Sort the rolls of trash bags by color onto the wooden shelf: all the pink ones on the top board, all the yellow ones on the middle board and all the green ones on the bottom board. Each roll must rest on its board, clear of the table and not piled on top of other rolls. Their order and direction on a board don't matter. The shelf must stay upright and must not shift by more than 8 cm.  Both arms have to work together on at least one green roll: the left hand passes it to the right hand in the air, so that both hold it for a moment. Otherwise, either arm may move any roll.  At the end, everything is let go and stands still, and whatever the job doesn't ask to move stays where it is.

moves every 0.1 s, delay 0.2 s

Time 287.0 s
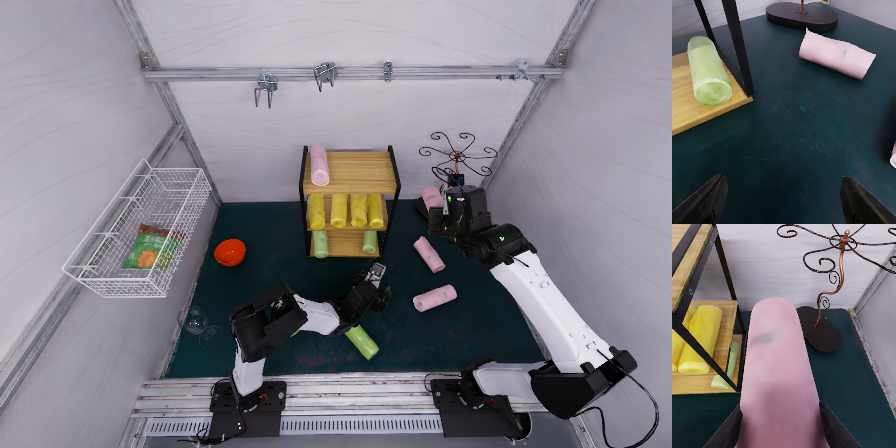C549 R567633376506554584600498493048 L535702361553543574581501442075

R483472496507507501490 L527505482498518503500
R482473494507508501490 L529506481498519503500
R472469493508507501490 L534505479498521503500
R479473495508506501490 L527505481499517503500
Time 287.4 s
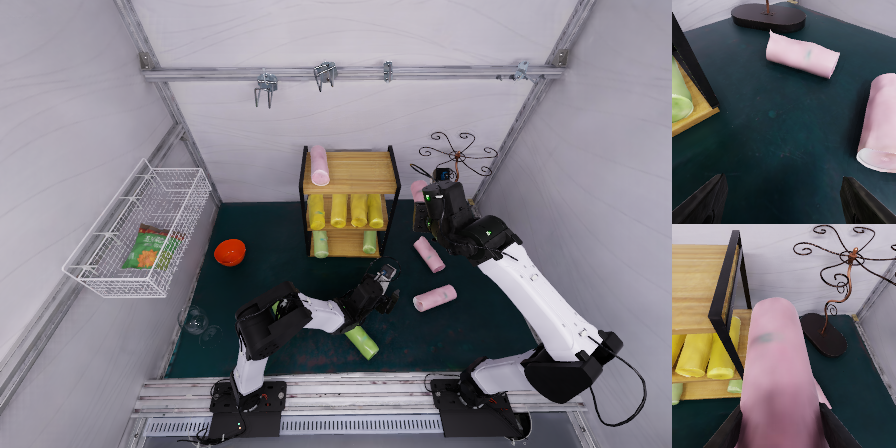C549 R556628375508551586600498492048 L543702359562543565572500431075

R482478494508507501490 L527505480499518503500
R477480492508506501490 L527506479499519504500
R469479491509505502490 L530506479498520504500
R477481494507505502490 L525506480498517503500
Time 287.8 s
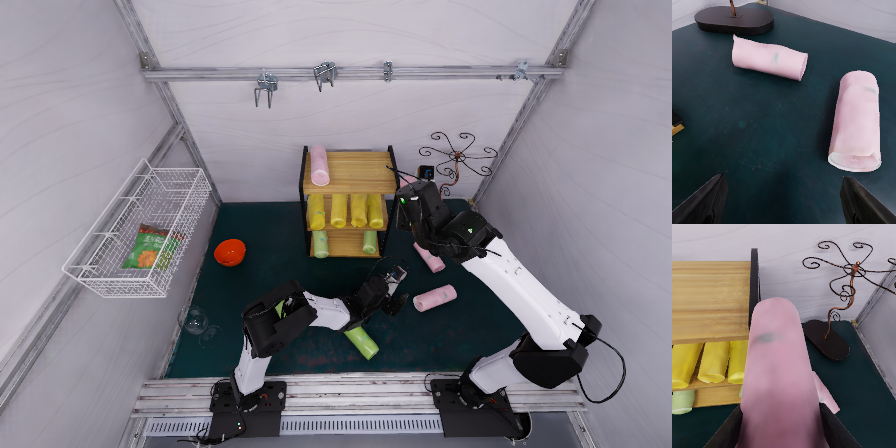C549 R546623373511546588599498489048 L550702356570544556562501421075

R487484495507507501490 L521506479498516503500
R492484496507507501490 L518508480499515503500
R491485494508506501490 L517507482499514503500
R491486495507505501490 L516506483499513503500
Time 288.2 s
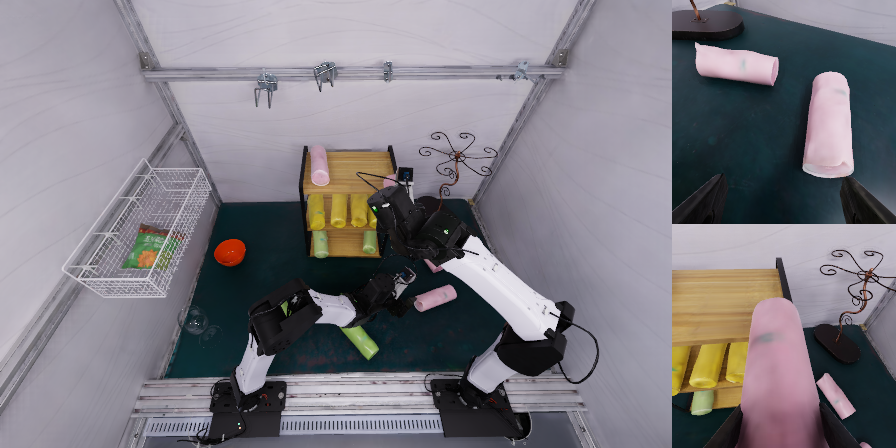C549 R535622371511542590599499488048 L557702353576545546552500414075

R495487497506505500490 L514505484499511502500
R497486498506505501490 L512504485499510502500
R499486498505505501490 L511505485499509502500
R500487498505504501490 L510505486499509502500
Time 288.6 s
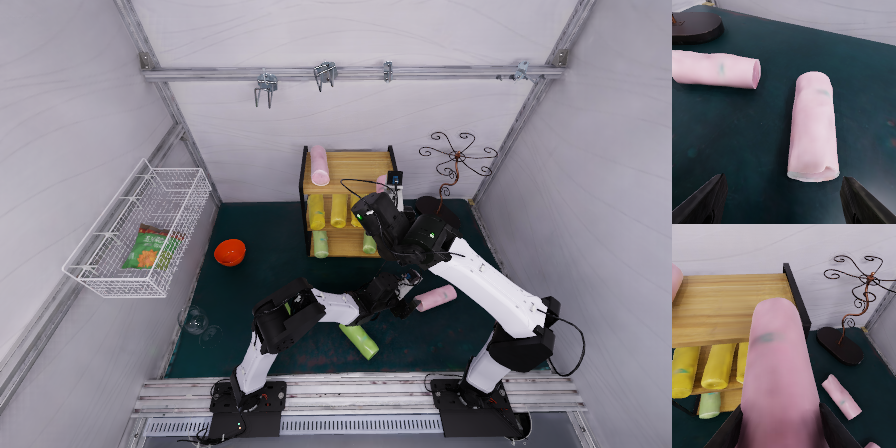C549 R530621370512539591599499487047 L560702352579546540545500411075

R499487498505504500490 L510505486499508502500
R499489498505504500490 L510505487499508502500
R500489499504503500490 L508505488499507502500
R503489500504503500490 L506504489499507502500
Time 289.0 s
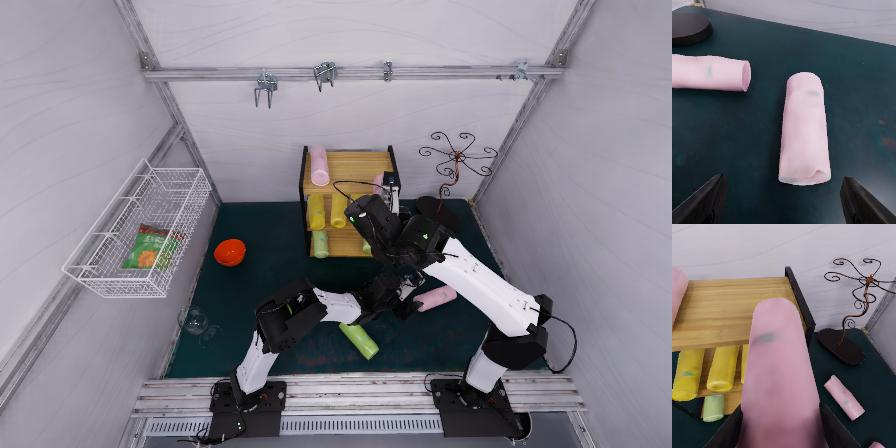C549 R528621369513538592599500486047 L562702351581546537542500409075

R506488500504503500490 L505504489499506502500
R507488500504503500490 L504504490499505502500
R506488500503503500490 L504504491500504501500
R506488500503503500490 L503503492500504501500
